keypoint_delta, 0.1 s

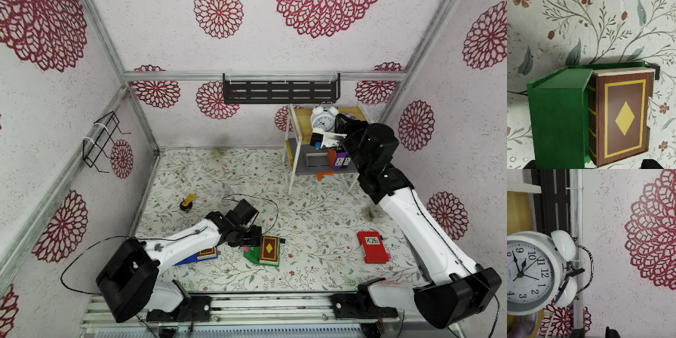R 260 426 548, -14 1 99, -1 -100 1, 17. L -3 791 322, 40 90 17, 92 -38 -12, 62. Camera 880, 0 77 64, 100 0 0

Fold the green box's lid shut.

R500500500500505500500496500 L550486493436541509433496499
